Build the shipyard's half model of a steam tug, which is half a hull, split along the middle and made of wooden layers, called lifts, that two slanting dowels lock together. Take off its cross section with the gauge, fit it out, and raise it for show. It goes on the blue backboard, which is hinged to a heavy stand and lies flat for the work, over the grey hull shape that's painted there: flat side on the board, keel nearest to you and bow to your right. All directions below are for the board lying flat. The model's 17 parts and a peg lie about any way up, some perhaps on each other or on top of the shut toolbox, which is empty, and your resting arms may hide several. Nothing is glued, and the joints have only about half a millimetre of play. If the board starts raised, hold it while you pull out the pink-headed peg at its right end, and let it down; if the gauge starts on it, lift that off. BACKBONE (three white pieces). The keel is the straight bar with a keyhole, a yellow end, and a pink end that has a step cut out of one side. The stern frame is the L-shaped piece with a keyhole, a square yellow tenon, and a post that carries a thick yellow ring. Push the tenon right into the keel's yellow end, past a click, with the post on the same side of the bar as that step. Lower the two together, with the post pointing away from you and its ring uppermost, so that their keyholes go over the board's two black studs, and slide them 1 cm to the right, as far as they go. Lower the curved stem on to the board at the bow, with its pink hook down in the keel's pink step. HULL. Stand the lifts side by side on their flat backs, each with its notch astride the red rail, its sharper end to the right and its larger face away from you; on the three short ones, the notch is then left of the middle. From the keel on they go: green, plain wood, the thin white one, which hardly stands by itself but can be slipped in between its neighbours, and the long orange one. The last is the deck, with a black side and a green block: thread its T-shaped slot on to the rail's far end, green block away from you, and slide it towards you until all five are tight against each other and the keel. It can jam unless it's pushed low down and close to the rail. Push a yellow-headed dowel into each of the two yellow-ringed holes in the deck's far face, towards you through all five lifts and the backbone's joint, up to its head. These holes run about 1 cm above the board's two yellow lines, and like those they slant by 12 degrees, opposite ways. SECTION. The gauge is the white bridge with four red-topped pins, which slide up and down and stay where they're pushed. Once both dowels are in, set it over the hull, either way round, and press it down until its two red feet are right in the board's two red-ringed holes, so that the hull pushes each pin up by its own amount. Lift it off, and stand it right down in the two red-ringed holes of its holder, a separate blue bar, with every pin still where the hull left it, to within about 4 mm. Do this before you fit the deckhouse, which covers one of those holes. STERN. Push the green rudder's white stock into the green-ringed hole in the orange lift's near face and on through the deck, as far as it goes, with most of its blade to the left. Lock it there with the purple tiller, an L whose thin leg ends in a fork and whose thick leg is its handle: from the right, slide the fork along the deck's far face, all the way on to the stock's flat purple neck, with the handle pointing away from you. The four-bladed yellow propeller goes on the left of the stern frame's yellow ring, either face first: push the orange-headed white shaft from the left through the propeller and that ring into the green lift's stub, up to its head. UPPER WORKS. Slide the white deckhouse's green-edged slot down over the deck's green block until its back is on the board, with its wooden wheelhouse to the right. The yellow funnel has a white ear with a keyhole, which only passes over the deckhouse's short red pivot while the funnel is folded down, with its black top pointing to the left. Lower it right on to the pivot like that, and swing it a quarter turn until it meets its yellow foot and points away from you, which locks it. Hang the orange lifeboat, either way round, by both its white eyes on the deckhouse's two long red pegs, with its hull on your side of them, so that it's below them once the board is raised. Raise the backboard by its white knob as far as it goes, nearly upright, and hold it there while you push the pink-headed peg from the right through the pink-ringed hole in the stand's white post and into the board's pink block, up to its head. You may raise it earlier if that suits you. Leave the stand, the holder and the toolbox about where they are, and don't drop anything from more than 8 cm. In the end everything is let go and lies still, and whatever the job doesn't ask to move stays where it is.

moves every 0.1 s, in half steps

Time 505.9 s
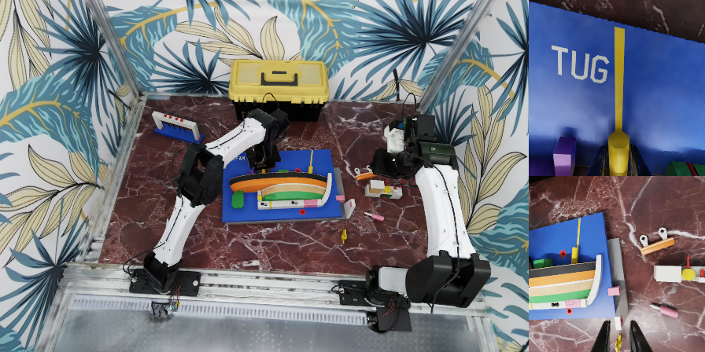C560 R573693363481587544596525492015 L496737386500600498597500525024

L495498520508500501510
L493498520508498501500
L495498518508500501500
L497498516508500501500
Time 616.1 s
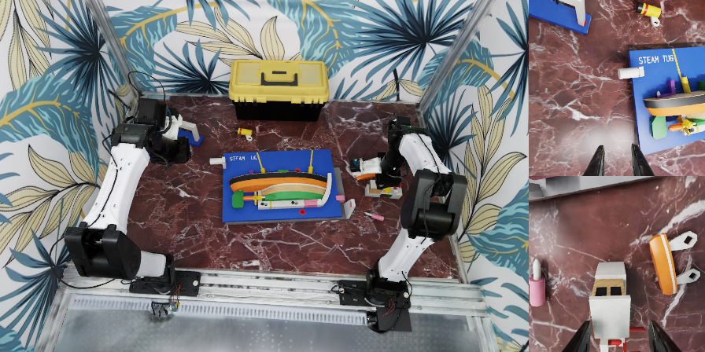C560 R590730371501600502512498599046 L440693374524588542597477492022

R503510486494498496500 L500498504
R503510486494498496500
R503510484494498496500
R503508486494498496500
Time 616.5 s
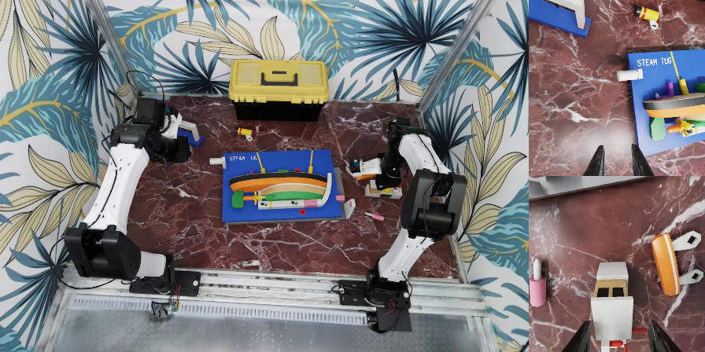C560 R591731371502600501512499599046 L440693374524587542597477492022

R501506490494498496500
R502502494
R500502494
R498500494
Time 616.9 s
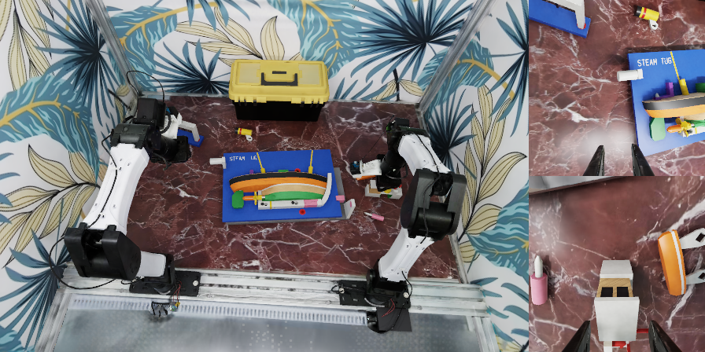C560 R591732370503600500511500599046 L440693374524587542597477492022

R498498496
hold
hold
hold
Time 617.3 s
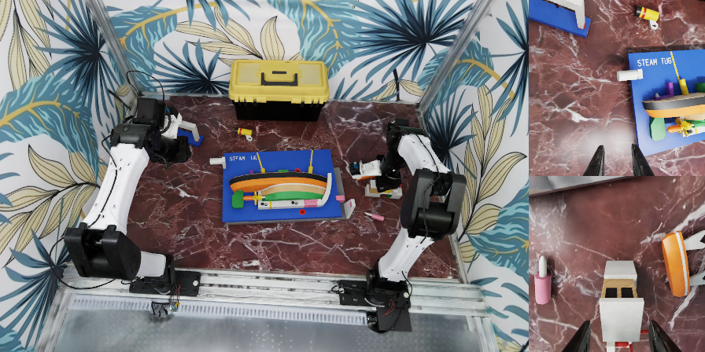C560 R591732369503600499511501599046 L440693374524587542597477492022

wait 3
R498522504502500502500
R498540504502500504500
R498552504
R498552504
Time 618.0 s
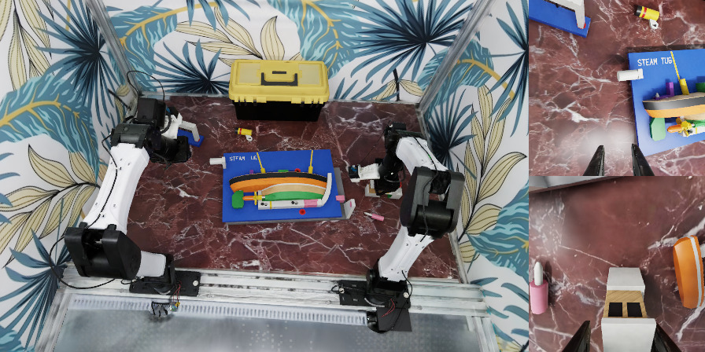C560 R591737368503600497510503599046 L440693374524587542597477492022

R499542508504502506500
R499534512506502506500
R499526510506502506500
R499524508506502504500
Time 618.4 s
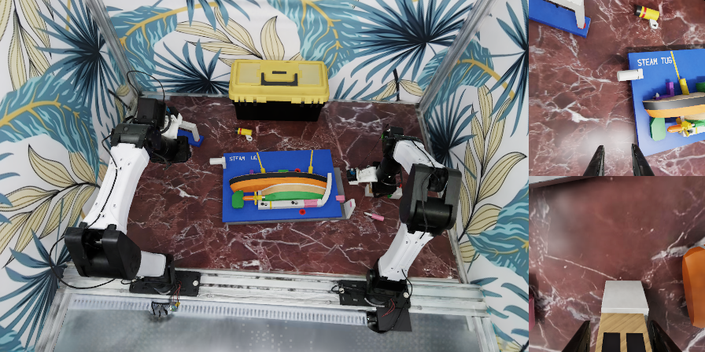C560 R591741369502600497510502599046 L440693374524587542597477492022

R498524506504502504500
R498524506
R500526504
R500522502
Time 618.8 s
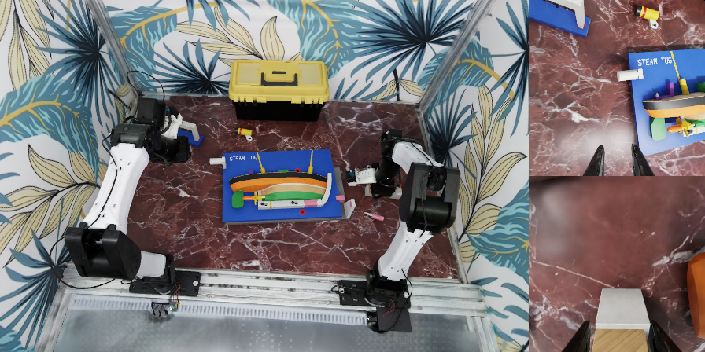C560 R591744369502600498510502599046 L440693374524587542597477492022

R500516502
R498510504
R498508502
R498508500
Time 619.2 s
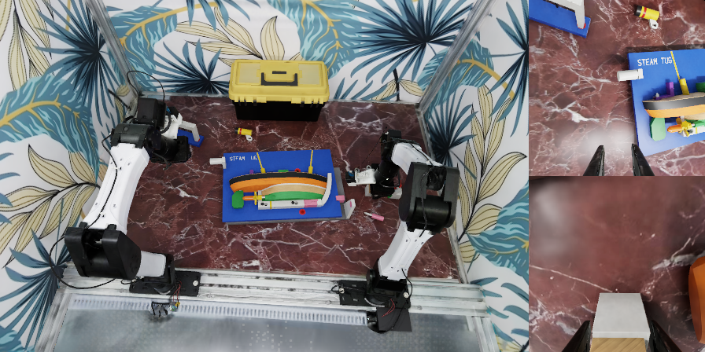C560 R590745370502600499510501599046 L440693374524587542597477492022

R498506500
R498504500
hold
hold
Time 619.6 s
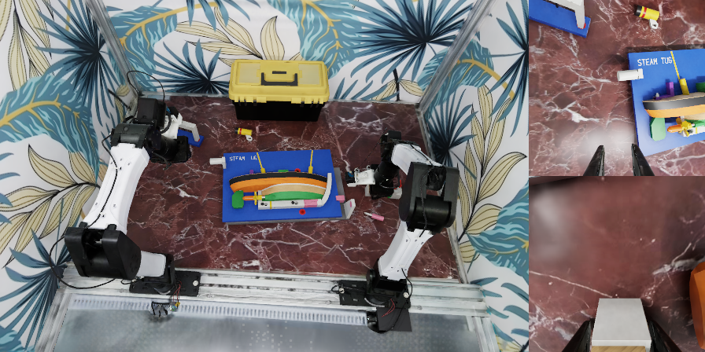C560 R590746370501600499510501599046 L440693374524587542597477492022

hold
hold
R500500500500500500460
R500500500500500500460
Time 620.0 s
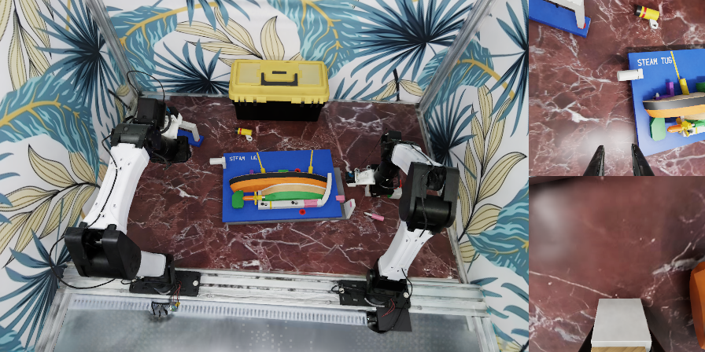C560 R590746370500600499510501599029 L440693374524587542597477492022

R500500500500500500473
R500500498500500500472
R500500498500500500471
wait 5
R498472500 L520504495510510497540
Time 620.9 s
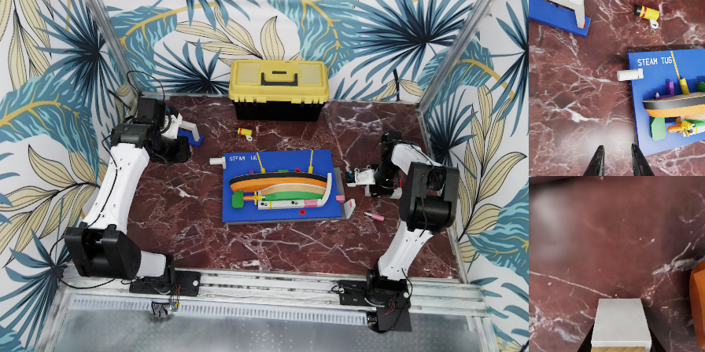C560 R590746370500600499510501599030 L440693374524587542597477492031

R496446500 L539508487520520495540
R453420513501516516490 L575514477537538490533
R412398532506532530490 L603506475553552483513
R372384538507546542490 L619498480567562478507
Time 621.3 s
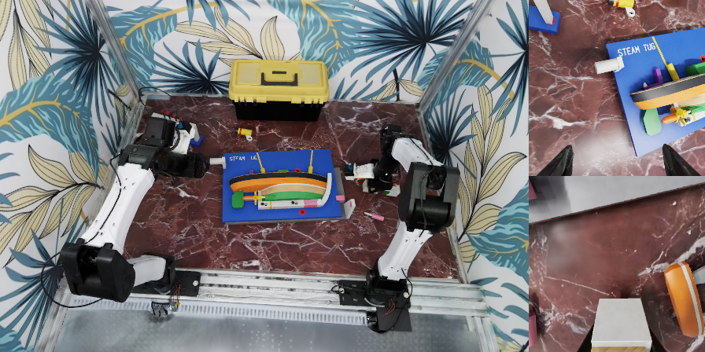C560 R584739372493600499518502598030 L450700367536581546593475473073

R346380530501552550490 L623490488573564475500
R340378512490556555490 L628486492575566475500
R342376500482558557490 L630480492576566473500
R339382488472558558490 L630476492578566471500
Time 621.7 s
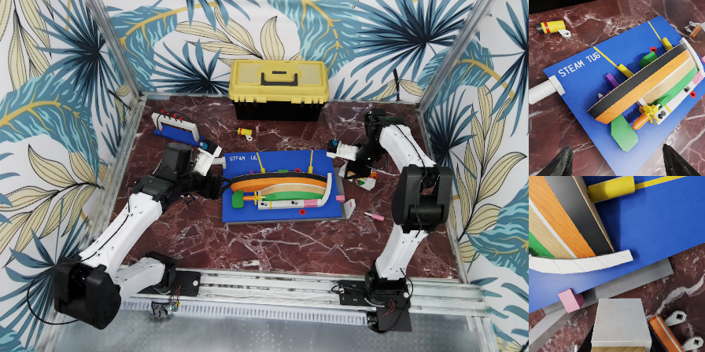C560 R561725376470595500539512591030 L467706362559564549575478438073

R334390477462558561490 L629472488580566469500
R328406467452558561490 L619464488576560469500
R325420463444556564490 L612458489572556469500
R327438457434554560490 L592456492564546472500
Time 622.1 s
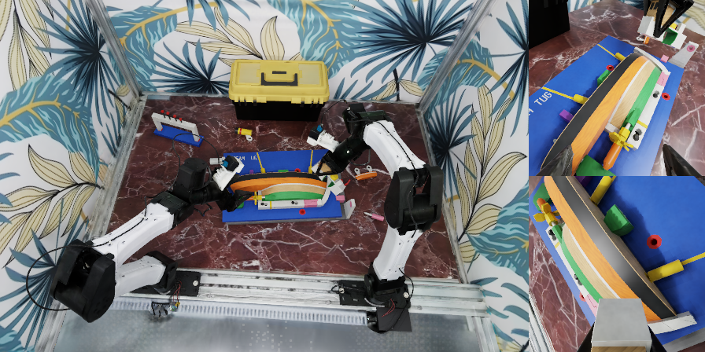C560 R536715371445583491552543573030 L484710358579545542551490415073

R331450457428550559490 L578458491556538474500
R349462456427542551490 L556456492547528479500
R369468456429534545490 L542458493537520482500
R396468467438526538490 L526462494527514486500
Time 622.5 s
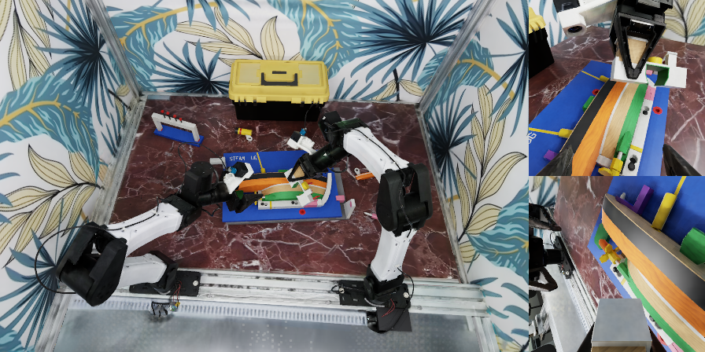C560 R515712362426564477552574542030 L491708358587532538539502408073

R414466473448520531490 L516470493519510489500
R437466484462514525490 L512478493513506491500
R451470489473508520490 L509484491510506493500
R468474496485504515490 L507488492508504495500
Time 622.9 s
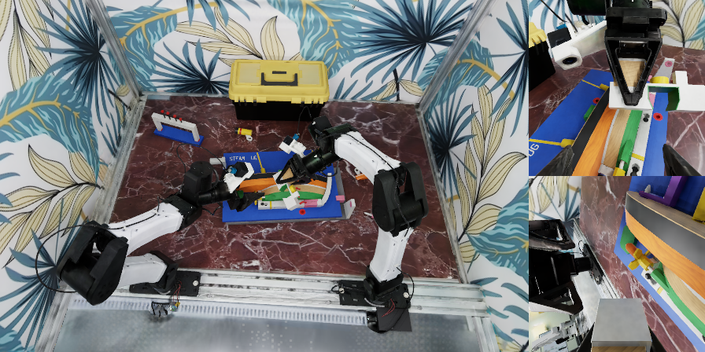C560 R507710359420553472548585523030 L492706358588529538538505408073

R478480499491502513490 L507490492506504496500
R484482501497500510490 L506492494506504496500
R484484501499500510490 L504492496504502496500
R486484501501498510490 L502494498
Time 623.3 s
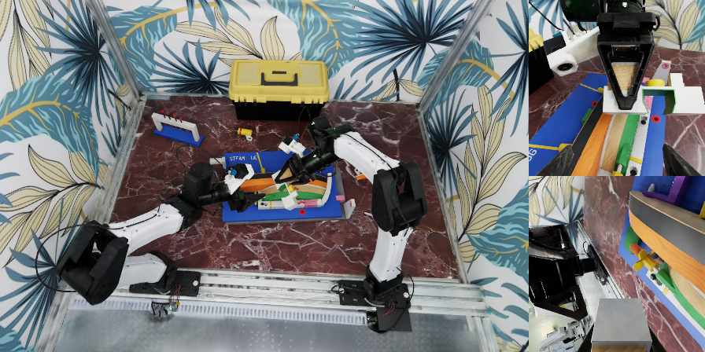C560 R506710359419551472547586520030 L493705357589526537536506407073

R486484501501498508490 L502496500
R488486501501498508490
R490488503
R494490504
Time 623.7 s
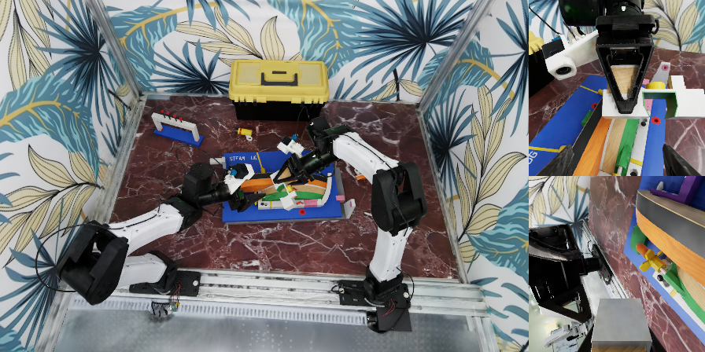C560 R505709359417548470544588519030 L493705357589526537536507407073

R496492504
R498494504
R498496502
hold
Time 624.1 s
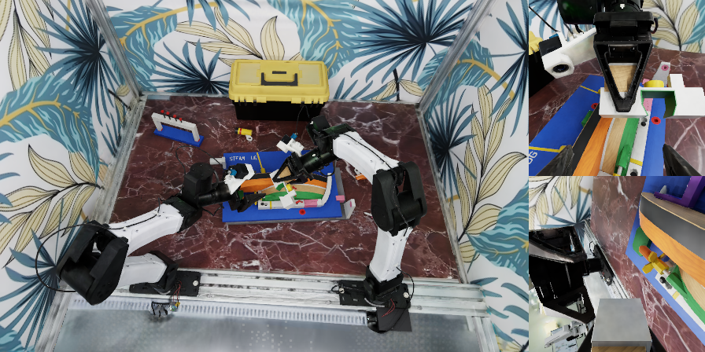C560 R504708359417547471543588520030 L493705357589526537536507407073

hold
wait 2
L520506505
L537512508
L535510512
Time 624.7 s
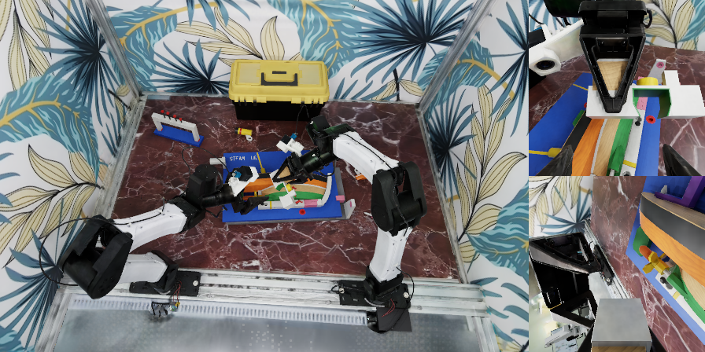C560 R504708359417547471543588520030 L497708355590528533534504406073

L533498522
L532482530508494495500
L530478528508494495500
L526484528506494496500
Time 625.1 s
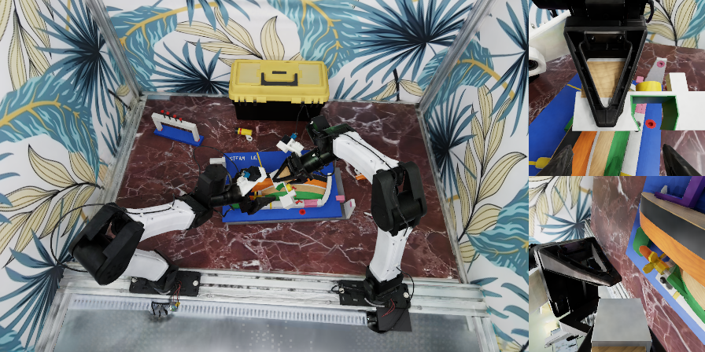C560 R504708359417547471543588520030 L501710357590529533533504406073

L522486527506494496500
L522488525506494498500
L515486521506494498500
L515484521506494496500
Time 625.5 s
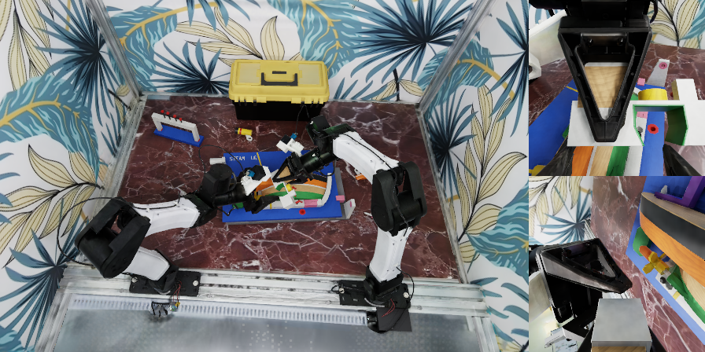C560 R504708359417547471543588520030 L504710358590529534534505406073

L516486523504494496500
L520490523504494498500
L518488523504496498500
L513486519506496496500
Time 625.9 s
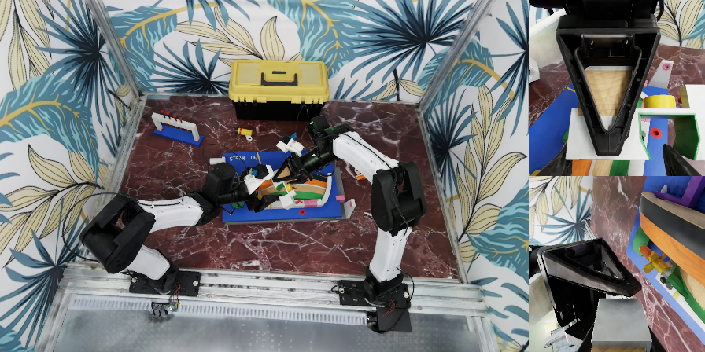C560 R504708359417547471543588520030 L506711359589529534534505406073

L509484515506496496500
L507484514504496496500
L507484512504496496500
L507484512504498496500
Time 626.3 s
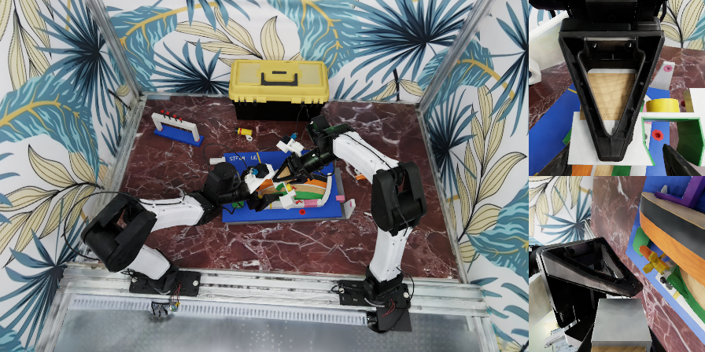C560 R504708359417547471543588520030 L506710360589528535535505406073

L505486510
L503492508
L500498504
L498502504
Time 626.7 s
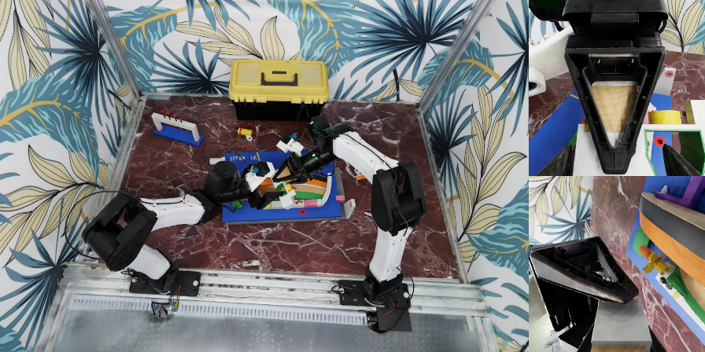C560 R504708359417547471543588520030 L507709361590526536535506407073

L498502502
hold
L498502502500498502460
L498502502500498502460
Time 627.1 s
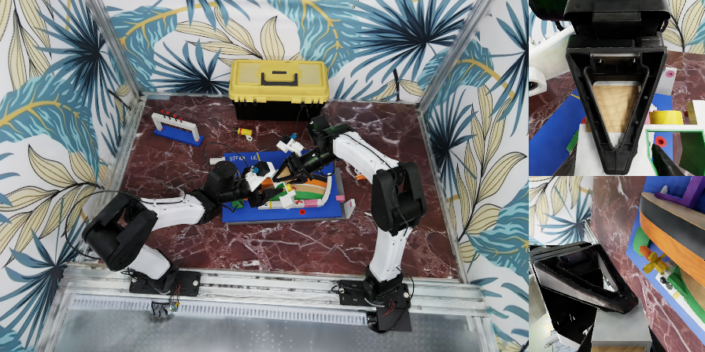C560 R504708359417547471543588520030 L507709361589526536536506407053

L498502500500500502460
L500502498500500500460
L500502498500500500460
L500502498500500502460
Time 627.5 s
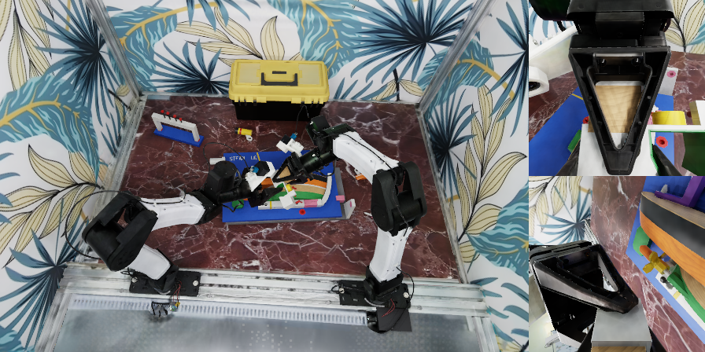C560 R504708359417547471543588519030 L507709361589526537536506407052

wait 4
R500500502502500500514
R500500502502500500510
R500500502502500500509
L500494500
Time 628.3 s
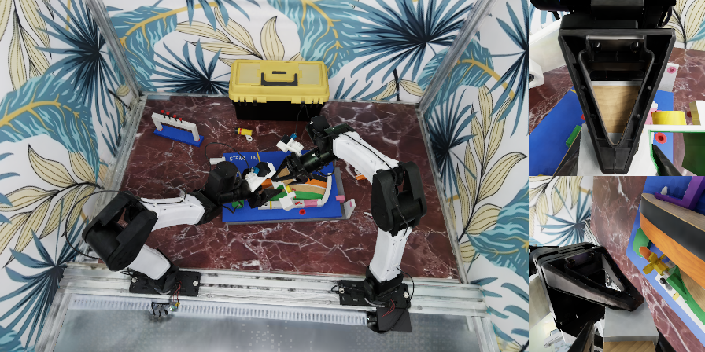C560 R504708359417547471543588520040 L507710361589529536536505407052

L500490502
L500490502
L502490502
L502490502
L502490502
L500490502
L483494521496488496490
L467500540490474497490
L432508567480450495490
L402516591470428494490
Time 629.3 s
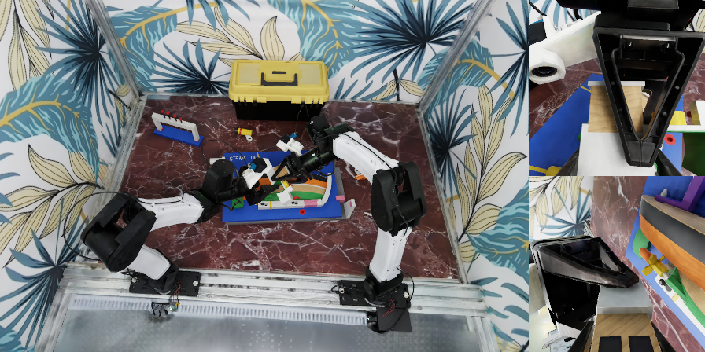C560 R504708360417548472543588522040 L503710364586529542544501410052

R514492503 L374526596463414490490
R532488498492500497500 L347534612463396490490
R546486491486500495500 L319534622465380490490
R549488477476498494500 L302532625469370490490
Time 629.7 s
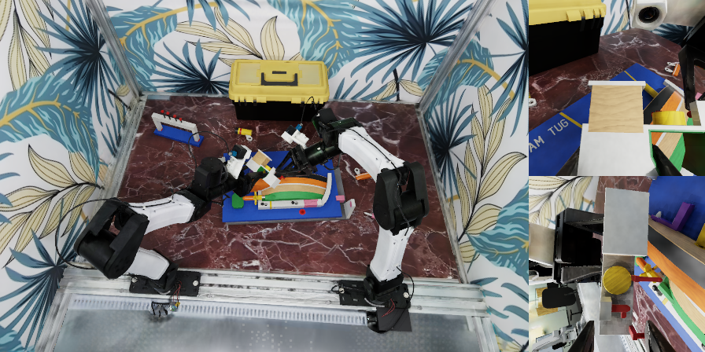C560 R508704364416549476542586527040 L487712376567534566573485433052

R553484485480496495500 L309532585471382484490
R558480492482496497500 L311532558475386478490
R556478498486506503500 L339536522474400466490
R556480494482516507500 L358532505477408457490
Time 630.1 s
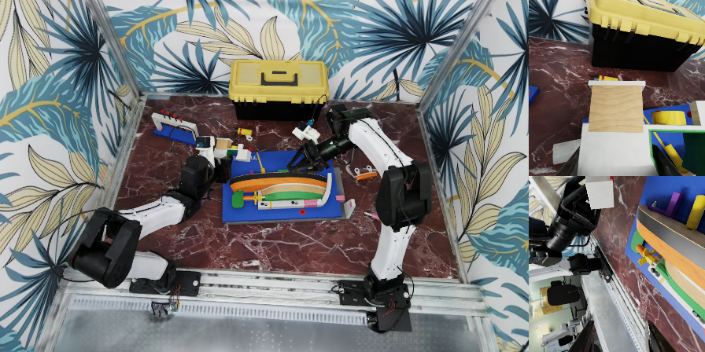C560 R516699364416549475544587522040 L462713387529536588594471481052

R531486478479526513500 L399520488478422441490
R504480466481534519500 L432508476481434429490
R484474467485538523500 L489498459481460417490
R475470482492540525500 L533494446482480411490
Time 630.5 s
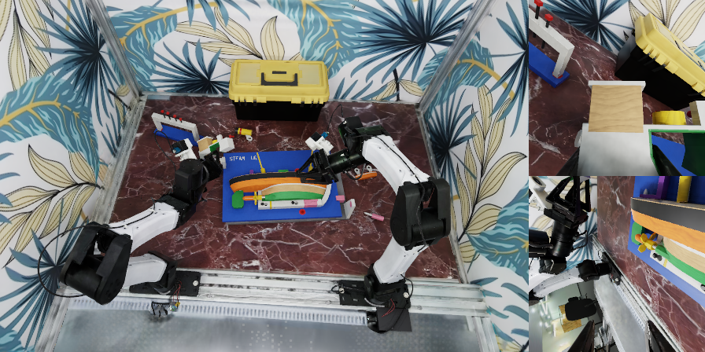C560 R520699357411544485543590506040 L455709384517533593579440507052

R472474498492538527500 L578492433480502409490
R472480504490538525500 L600494427480516409490
R472478504490538525500 L607492419474528413490
R474474502490540525500 L609486413472536416490
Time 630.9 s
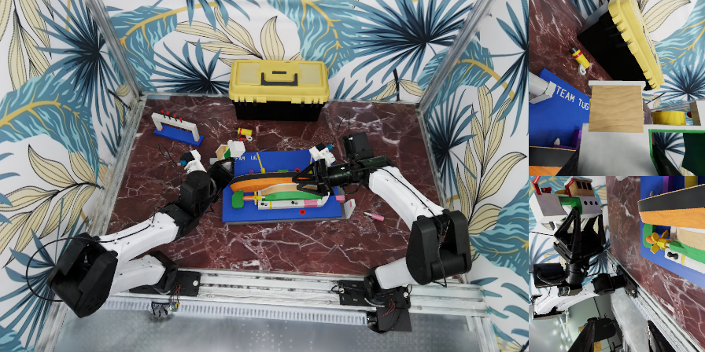C560 R517698352407536500536593492040 L472704373540527587548412505052

R474470500492546527500 L606472403469540418490
R476470502492552527500 L603464395465544418490
R476468502492556527500 L587468394461544428490
R478462505492560529500 L572476399460542436490
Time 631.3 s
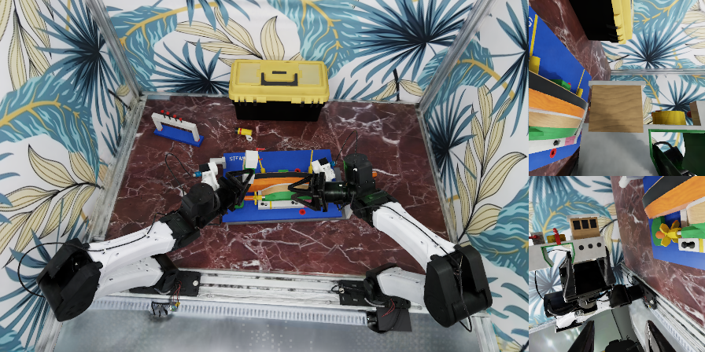C560 R513698345406529517525595479040 L488696357568516571513401511052

R483462511492556527500 L553486414463534450490
R491464517494552524500 L541492427467530460490
R498470524495542520500 L527500448474522474490
R502478526497534516500 L516504465479516481490
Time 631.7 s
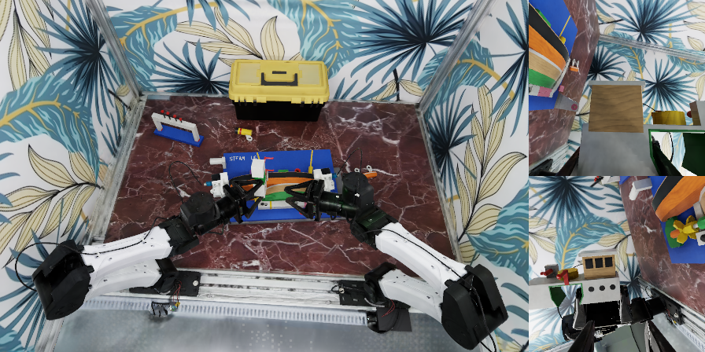C560 R510695343408522533513595471040 L495693346581510558496403523052

R504486526501524512500 L509510479485508489490
R503488522503516508500 L503514488490504495490
R503490516504512506500 L501516492492502497490
R501488512504508506500 L500518494494502498490
